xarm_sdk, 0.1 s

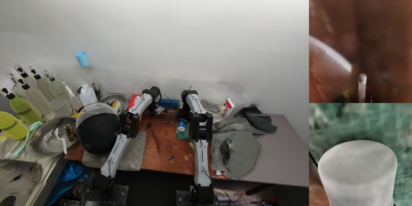R 460 -179 30, -14 3 -99, -26 -97 1, 48. L 531 39 16, 18 -10 -98, -98 9 -19, 22. Camera -119 0 837, 68 3 -73, 8 -100 3
right.set_servo_cartesian([460.3, -178.9, 30.3, 179.5, 8.3, -15.1])
right.set_gripper_position(446)
left.set_servo_cartesian([530.6, 39.0, 15.9, -169.1, -4.6, -96.1])
left.set_gripper_position(207)

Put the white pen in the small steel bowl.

right.set_servo_cartesian([458.1, -178.6, 29.3, 179.5, 8.2, -15.2])
right.set_gripper_position(56)
left.set_servo_cartesian([527.3, 40.3, 10.9, -169.6, -4.4, -96.3])
left.set_gripper_position(186)
